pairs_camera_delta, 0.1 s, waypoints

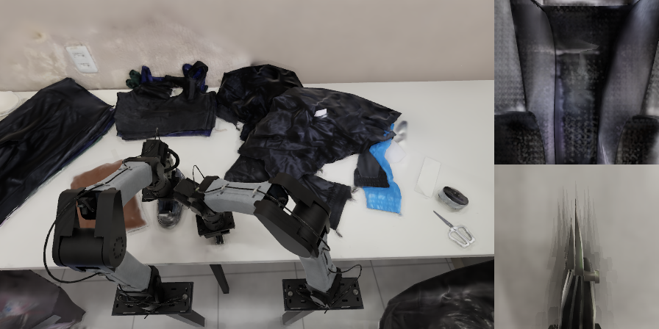R -87 205 867, 2 56 83, 97 -20 11, 20. L -250 100 919, 0 37 93, 100 -2 1, 80. Camera 865, -1 -54 -84

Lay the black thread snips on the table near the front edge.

R: position x=-2 y=+0 z=-2 rotation rx=+0.8 ry=+0.1 rz=+0.1 grip=-11 | L: position x=+4 y=-8 z=+10 rotation rx=+1.4 ry=+0.6 rz=+0.4 grip=-20
